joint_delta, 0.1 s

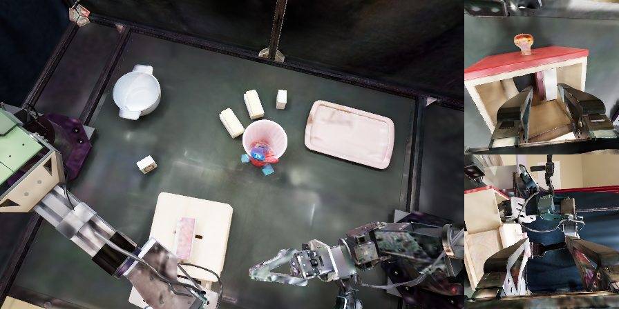R joints 6 -7 63 -30 -58 -74, -128 -91 204, -50 87 -2, 0 2 100, 58. L joints -24 37 -17 -7 85 65, -201 57 52, -4 24 -97, -6 97 25, 38. Camera -116 -45 723, 32 9 -94, 27 -96 0

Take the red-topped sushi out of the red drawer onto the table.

R500500500500500500499 L503495498510498496499
